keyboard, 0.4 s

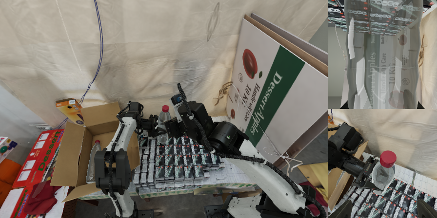R 32 456 348, -40 54 74, 88 -1 48, 83. L -10 630 425, 89 44 11, -15 5 99, 55. Camera 916, -2 75 66, 100 2 0

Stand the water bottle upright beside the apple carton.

R> x1 L> d2 s1 x40
